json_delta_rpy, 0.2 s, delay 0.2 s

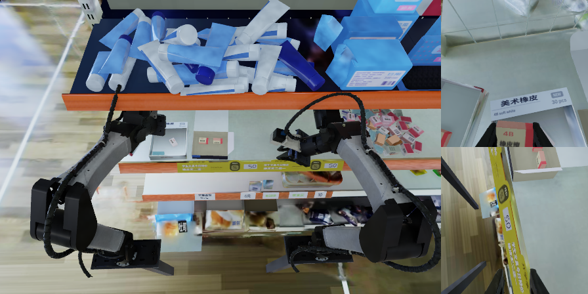R 268 -189 109, 19 60 -78, 98 -20 9, 27. L 407 217 106, 69 -12 -72, -17 -99 0, 35. Camera -111 25 824, 49 -3 -87, -3 -100 1

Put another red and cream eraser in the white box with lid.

{"left": {"position": {"x": -11.6, "y": -26.8, "z": -3.7}, "rotation": {"roll": -0.2, "pitch": 1.8, "yaw": 0.5}, "grip": 0.12}}
